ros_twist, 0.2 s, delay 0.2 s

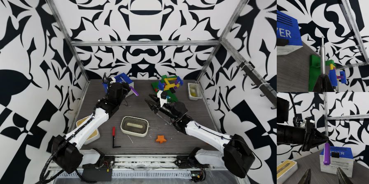R 294 -13 320, 57 81 12, 82 -57 -3, 44. L 404 125 317, 93 -25 -28, 10 -56 82, 6. Camera -115 53 894, 62 -1 -78, 0 -100 0

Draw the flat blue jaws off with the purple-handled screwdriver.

right_twist: {linear: {x: -0.002, y: 0.000, z: 0.001}, angular: {x: -0.02, y: 0.00, z: -0.01}}
right_gripper: {position: 0.044}
left_twist: {linear: {x: -0.071, y: -0.066, z: 0.007}, angular: {x: -0.58, y: -0.09, z: -0.12}}
left_gripper: {position: 0.000}
